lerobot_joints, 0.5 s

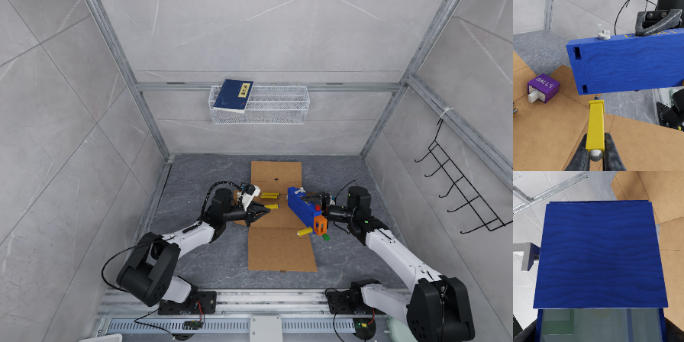R joints 9 66 37 0 -63 88, 266 -115 214, 28 94 -22, -45 -7 -89, 84. L joints -28 83 37 29 49 -9, 281 20 182, 22 -96 -20, -88 -28 38, 11. Camera -114 64 889, 64 -1 -77, 0 -100 1
{"right_j1.pos": 8.7, "right_j2.pos": 65.9, "right_j3.pos": 36.9, "right_j4.pos": 0.4, "right_j5.pos": -62.6, "right_j6.pos": 88.1, "right_grip.pos": 89, "left_j1.pos": -28.1, "left_j2.pos": 83.5, "left_j3.pos": 36.8, "left_j4.pos": 28.6, "left_j5.pos": 48.9, "left_j6.pos": -8.6, "left_grip.pos": 12}

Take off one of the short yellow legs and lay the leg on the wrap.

{"right_j1.pos": 8.7, "right_j2.pos": 65.9, "right_j3.pos": 36.9, "right_j4.pos": 0.4, "right_j5.pos": -62.6, "right_j6.pos": 88.1, "right_grip.pos": 75, "left_j1.pos": -22.0, "left_j2.pos": 104.0, "left_j3.pos": 53.5, "left_j4.pos": 17.1, "left_j5.pos": 61.1, "left_j6.pos": 19.6, "left_grip.pos": 0}
